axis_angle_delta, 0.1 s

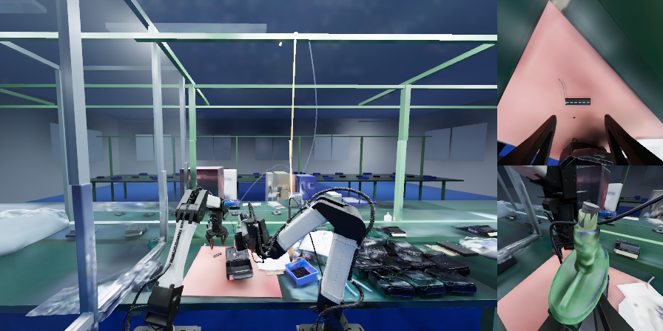R 273 44 188, 84 49 -23, 50 -87 -2, 24. L 411 176 62, 3 1 -100, 64 -77 1, 66. Camera -417 4 562, 100 -1 -6, -1 -100 0

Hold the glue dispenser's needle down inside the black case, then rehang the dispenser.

right position: -0.3 -0.6 -3.6; rotation: -0.81 0.58 0.00 0.7; gripper: 0.0
left position: -0.7 0.1 0.6; rotation: 0.06 1.00 0.00 1.6; gripper: 6.6
